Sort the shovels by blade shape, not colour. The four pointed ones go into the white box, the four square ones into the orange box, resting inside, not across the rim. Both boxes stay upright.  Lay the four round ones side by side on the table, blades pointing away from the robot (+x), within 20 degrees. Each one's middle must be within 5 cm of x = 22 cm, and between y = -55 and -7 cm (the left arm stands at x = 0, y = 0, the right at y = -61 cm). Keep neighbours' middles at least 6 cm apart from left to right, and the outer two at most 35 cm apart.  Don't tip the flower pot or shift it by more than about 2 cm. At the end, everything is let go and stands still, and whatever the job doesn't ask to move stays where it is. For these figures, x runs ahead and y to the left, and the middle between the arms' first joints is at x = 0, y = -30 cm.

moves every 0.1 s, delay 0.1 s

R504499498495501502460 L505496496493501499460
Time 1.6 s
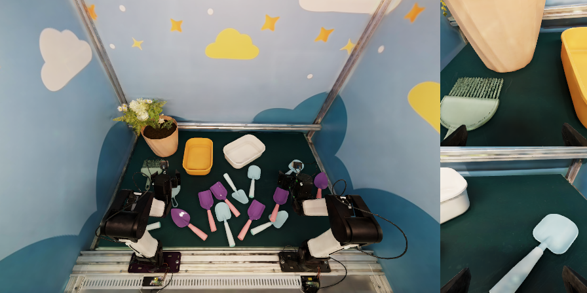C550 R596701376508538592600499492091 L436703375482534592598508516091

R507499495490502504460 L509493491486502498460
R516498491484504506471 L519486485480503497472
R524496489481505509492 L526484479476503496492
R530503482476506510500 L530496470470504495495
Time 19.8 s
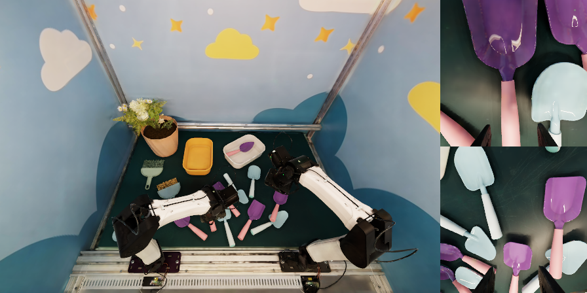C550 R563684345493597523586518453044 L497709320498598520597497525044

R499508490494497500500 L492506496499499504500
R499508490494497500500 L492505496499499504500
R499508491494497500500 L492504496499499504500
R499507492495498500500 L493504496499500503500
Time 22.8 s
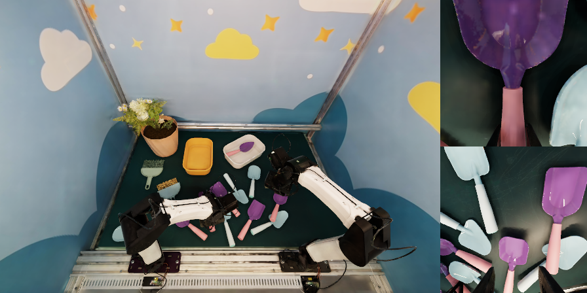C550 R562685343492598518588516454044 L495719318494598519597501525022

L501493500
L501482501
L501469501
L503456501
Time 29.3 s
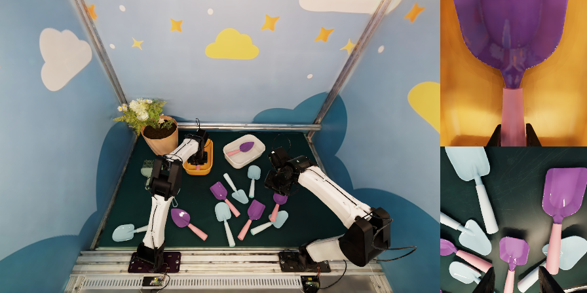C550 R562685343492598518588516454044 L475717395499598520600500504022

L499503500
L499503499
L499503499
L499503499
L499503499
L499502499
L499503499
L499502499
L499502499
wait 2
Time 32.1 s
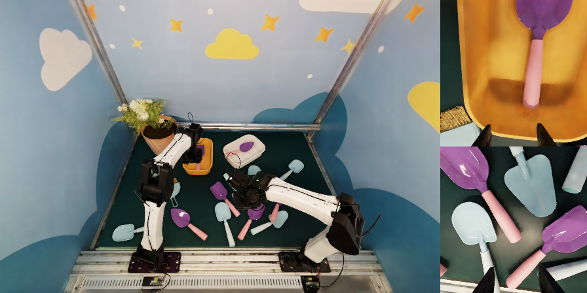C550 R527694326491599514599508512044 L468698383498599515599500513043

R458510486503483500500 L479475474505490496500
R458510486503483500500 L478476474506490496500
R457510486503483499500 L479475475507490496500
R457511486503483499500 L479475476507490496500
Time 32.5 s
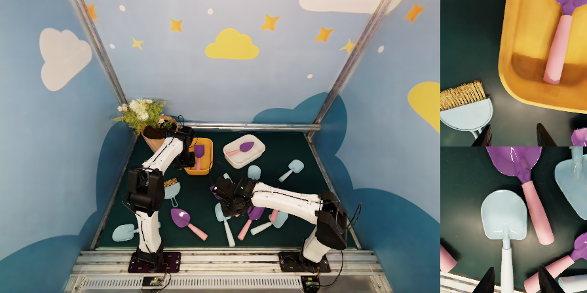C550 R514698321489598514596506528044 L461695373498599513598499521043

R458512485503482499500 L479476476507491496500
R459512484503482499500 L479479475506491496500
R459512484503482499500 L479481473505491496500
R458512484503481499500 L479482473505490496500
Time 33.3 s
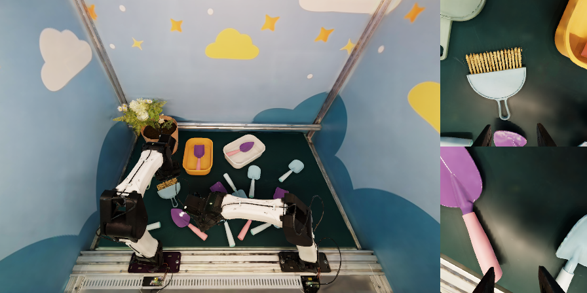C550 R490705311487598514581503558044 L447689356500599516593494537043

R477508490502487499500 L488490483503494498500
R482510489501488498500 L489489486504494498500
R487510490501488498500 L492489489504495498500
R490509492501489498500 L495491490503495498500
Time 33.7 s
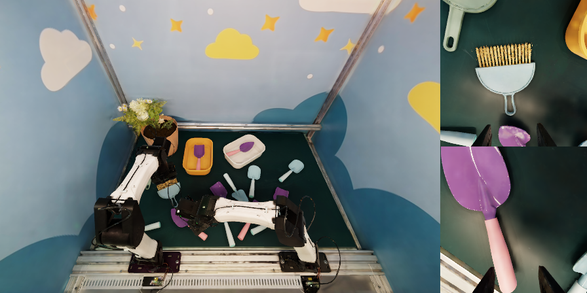C550 R483706309485598514574502567044 L444689352500599517591493541043

R490508493501490498500 L495492491503495498500
R490507492501490498500 L496492491503495498500
R491508492501490498500 L495492491503495498500
R492509492501490498500 L496491493503496498500
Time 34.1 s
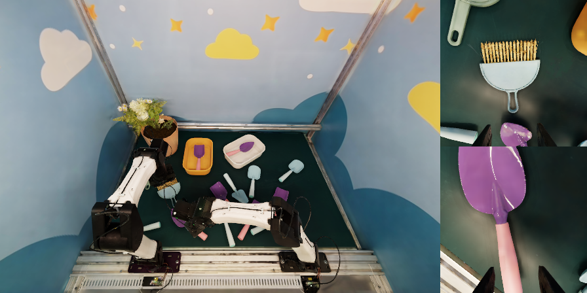C550 R480707308484598514569501572044 L443689349500599516589492544043

R492508493501490498500 L496491493503496499500
R495507494500493498500 L497492494503497499500
R497506494500495498500 L498492495503497499500
R499505495500496498500 L499492496503497499500
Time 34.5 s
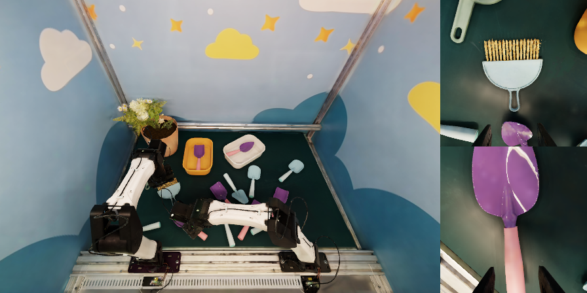C550 R478708307484598514564500577044 L442689348501599517588492546043

R499505495500497498500 L499492497503498499500
R500506495500497498500 L499491497503498499500
R500506495499497498500 L499491497503498499500
R500506495 L499492498503498499500
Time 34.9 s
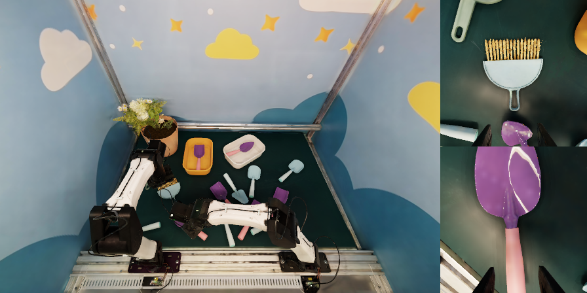C550 R478709307484598514563500577044 L442688348501598517588491547043

R501504497 L500496498
R500501498
hold
hold
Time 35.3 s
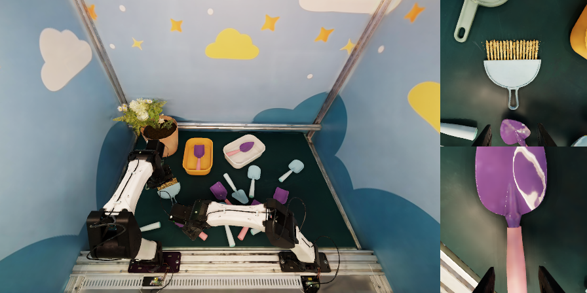C550 R478710306485598513562499579044 L442687348501598520587489548043

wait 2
R500506499500499501500
R500511500500498501500
R501516500
R501517500500497500500
R500515501
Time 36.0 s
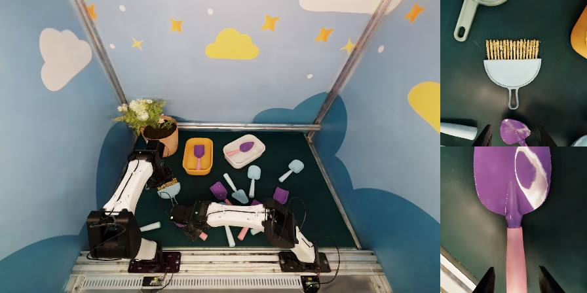C550 R479712306485598513561499580044 L442687347502598519587489548043

R500515501
R501516500
R502518500
R502517500
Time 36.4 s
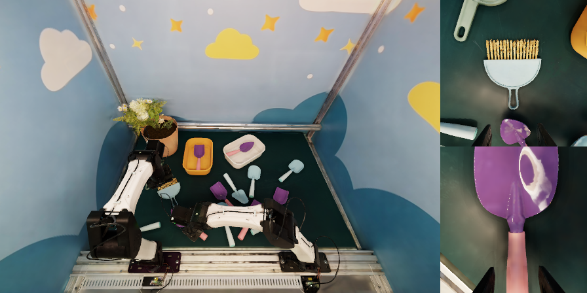C550 R478714306484598513559499581044 L442687347502598519587489548043

R502514500
R502511500
R502508501
R503508500
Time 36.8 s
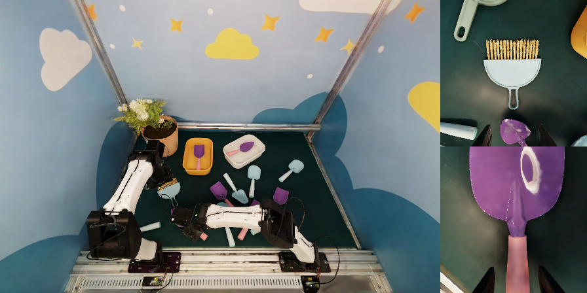C550 R478716306484598513559499581044 L442687347502598519587489548043

R503508500
R504508500
R503507500
R502504501
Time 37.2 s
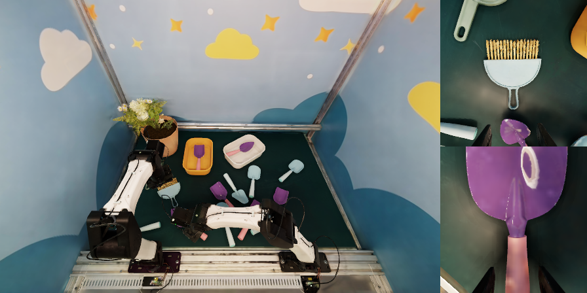C550 R479717306485598513559499581044 L442687347502598519587489548043

R500502501
hold
hold
R501500500499500500465
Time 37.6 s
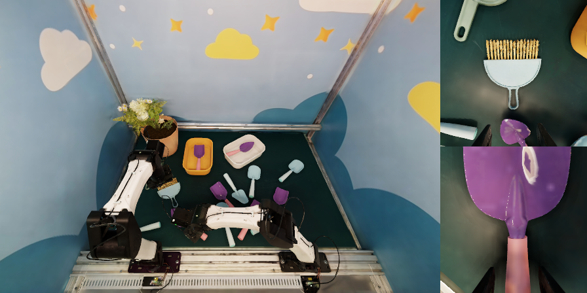C550 R479718306484598512559499581044 L442687347502598519587489548043

R501500500499500500465
R501500500500500500481
R500500500500500500488
R501500500500500500488
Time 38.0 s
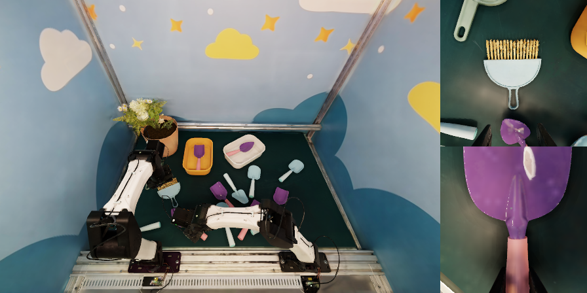C550 R479718306485598512559499581022 L442687347502598519587489548043

R501500500500500500488
R500490500
R500481500
R500467500
R499455501
R497459501
R499468501
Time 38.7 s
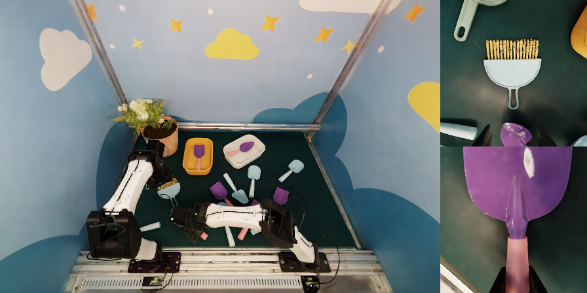C550 R478714305486598512559499581022 L442687347502598519587489548043

R502477500
R501479500
R498478501501500503490
R497478501501500504490
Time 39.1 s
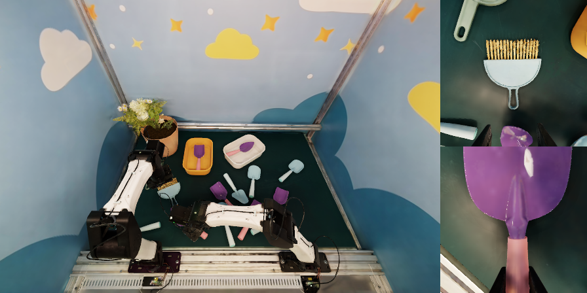C550 R479712305488599511559498581022 L442687347502598519587489548043

R496479501501500504490
R495481501501500504490
R496488501501500503490
R498497501
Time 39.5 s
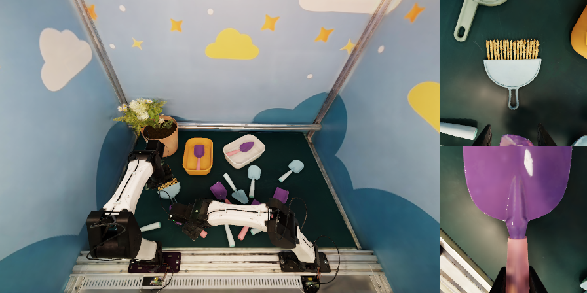C550 R478707305484598512559500581022 L442687347502598519587489548043

R501504500
R501505500
R501505500
R502505500
R502505500
R502505500
R502505500
R502505500
R502505500
R502504500
R502504500
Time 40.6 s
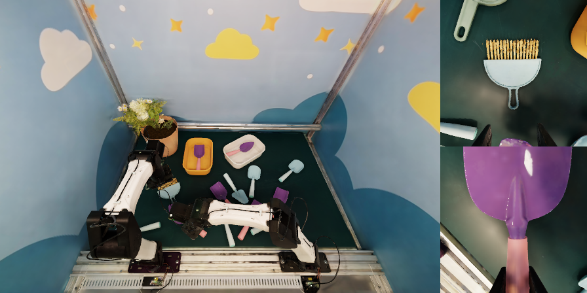C550 R478706305484598512559500581022 L442687347502598519587489548043

R501503500
R501502500
hold
hold
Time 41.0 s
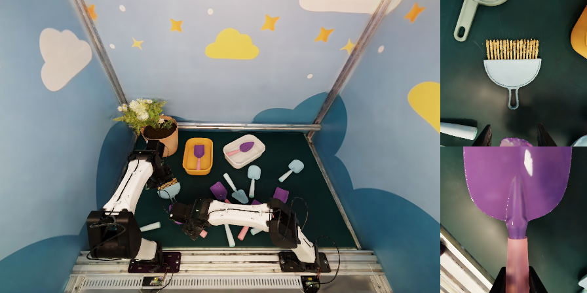C550 R479706305484598512559500581022 L442687347502598519587489548043

R506498510503494500490
R513494520505488499490
R519490531507485500490
R520479540508484503490
R517471543509484505490
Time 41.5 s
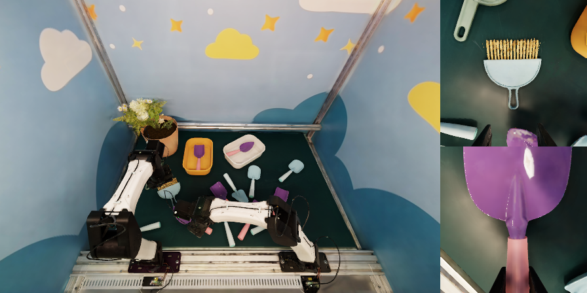C550 R485710310489599512550495586022 L442687347502598519587489548043

R515469542509484506490
R515474540509484505490
R518478538509484504490
R518479538508485503490
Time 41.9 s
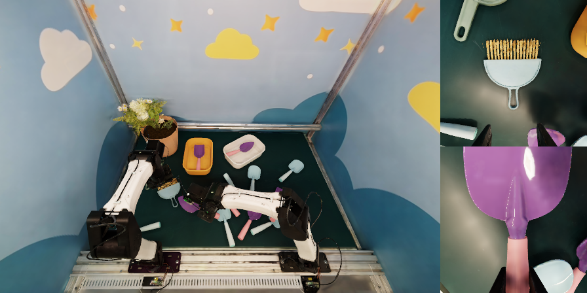C550 R492705323486598516539491592022 L442687347502598519587489548043

R517478538508485503490
R516477539508485504490
R518478538508485504490
R518478537508485504490
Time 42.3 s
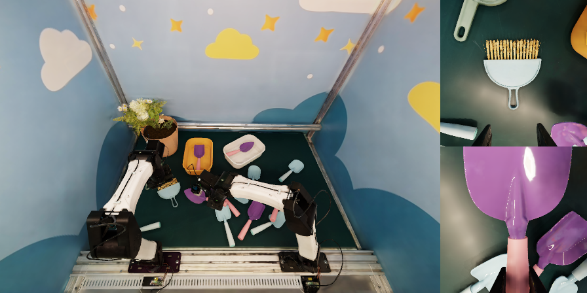C550 R501703335486597519528486595022 L442687347502598519587489548043

R517478537508485504490
R516478536508485504490
R516479535507485504490
R516479535507485503490
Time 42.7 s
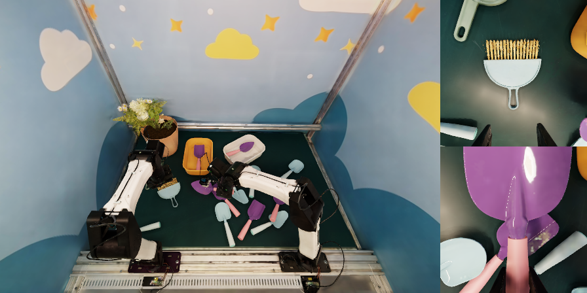C550 R509701348485596523517480597022 L442687347502598519587489548043

R516479535507485503490
R515478536507485504490
R513475538508485505490
R512474540509485505490
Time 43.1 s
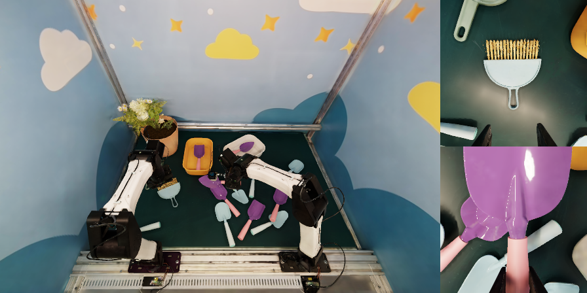C550 R518700359485596524505477597022 L442687347502598519587489548043

R511475541509485505490
R511478540508485504490
R512482540508485503490
R513487540507485502490
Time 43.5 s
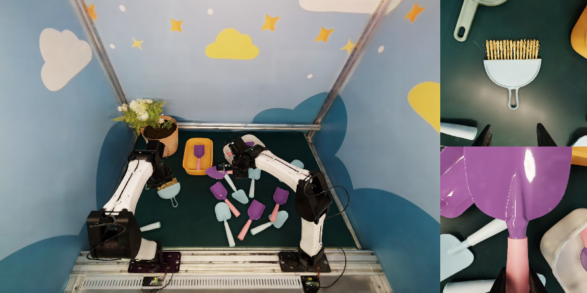C550 R526695371481594529495470595022 L442687347502598519587489548043

R514492538506485501490
R514492538506485501490
R514491538506485501490
R514490538506485501490
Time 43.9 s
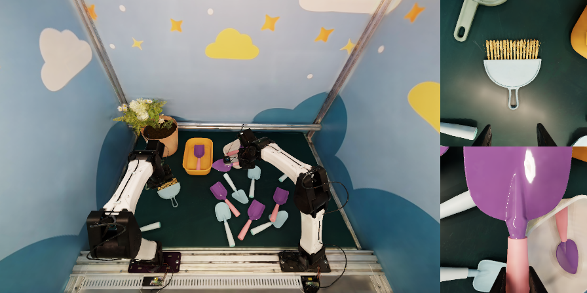C550 R534693384480593532484465592022 L442687347502598519587489548043

R515491537506485500490
R516493536505485500490
R517495535505485499490
R517495535505485499490
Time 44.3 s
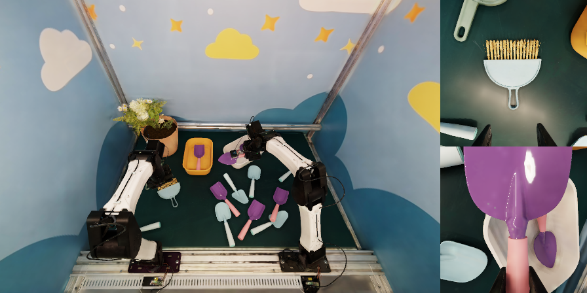C550 R541691397478591535474459588022 L442687347502598519587489548043

R517496535505484499490
R517497535506484499490
R518499534506483499490
R518503532506483498490
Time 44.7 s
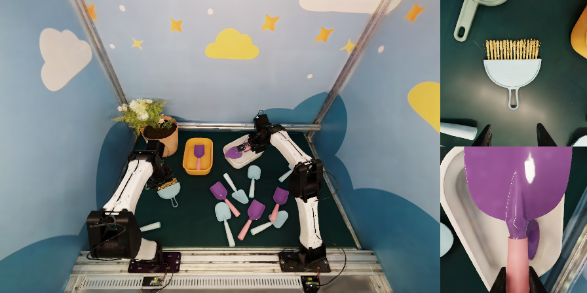C550 R549691409477589539462455581022 L442687347502598519587489548043

R516505532507482498490
R510508522506483498490
R503510514505485499490
R497516506503489500490
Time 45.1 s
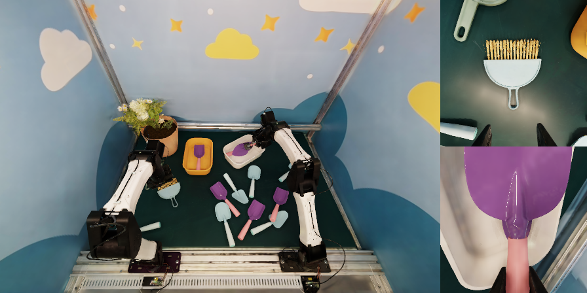C550 R557693419476588541449453572022 L442687347502598519587489548043

R493520505503492502490
R492522503502495503490
R493516504503497503490
R492505508505498504490
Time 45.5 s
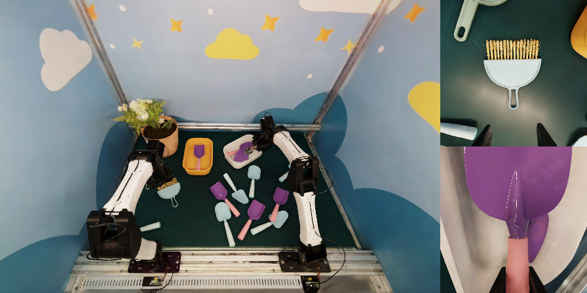C550 R557703418475590537444456570022 L442687347502598519587489548043

R492500509506498504490
R492497508505498504490
R493498506504498504490
R493498505504498504490
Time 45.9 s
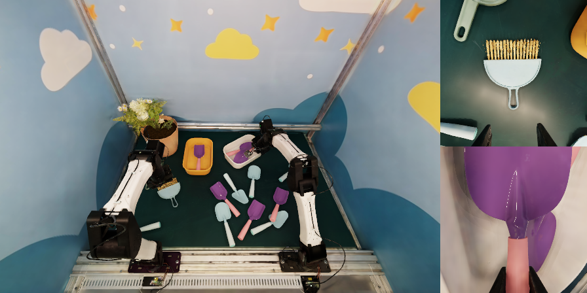C550 R557706419475589538443454569022 L442687347502598519587489548043

R493501503503499504490
R493501503503499504490
R493495504504499504490
R493490505504499504490
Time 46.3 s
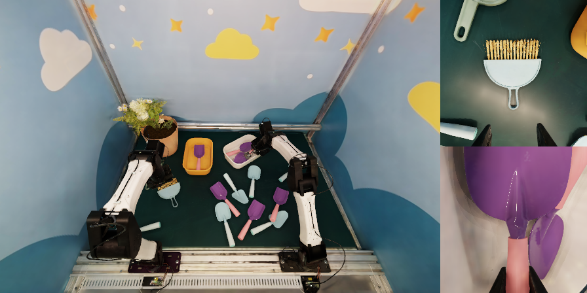C550 R557710419475589538443454569022 L442687347502598519587489548043

R493489504503499504490
R494489503503499504490
R494488503503499504490
R494488503503499504490
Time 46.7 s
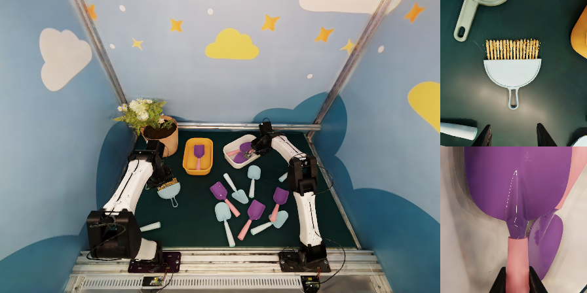C550 R557710419475588539443454568022 L442687347502598519587489548043

R494488502502499503490
R496489502502499503490
R497490502
R498490502
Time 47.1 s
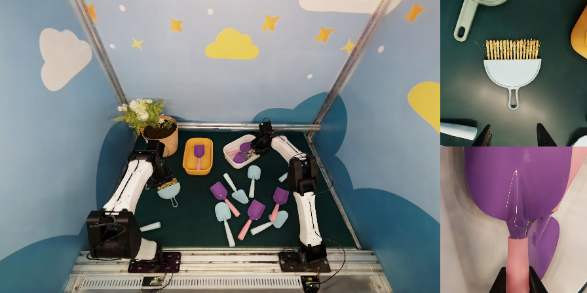C550 R556710419472588539444452567022 L442687347502598519587489548043

R499491502
R500492502
R500494502
R500498501
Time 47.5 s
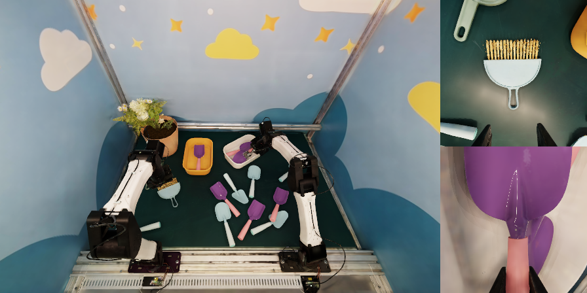C550 R555708419471587540444451566022 L442687347502598519587489548043

hold
hold
R500500501500500500514
R500500501500500500514
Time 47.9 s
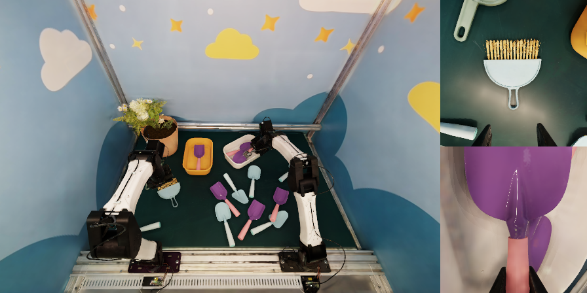C550 R555708420471587541444450566023 L442687347502598519587489548043

R500500501500500500512
hold
R501502499
R501502499
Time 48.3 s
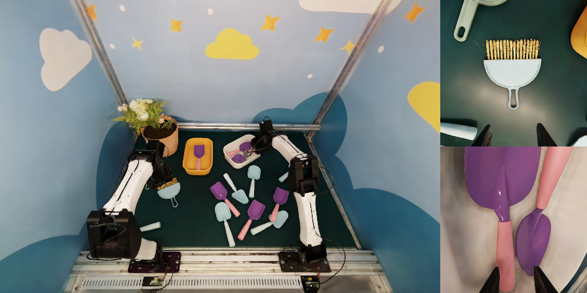C550 R555707420471586541444450566035 L442687347502598519587489548043

R500488499
R500474499499501500500
R498462496498506503509
R497462490495511505509
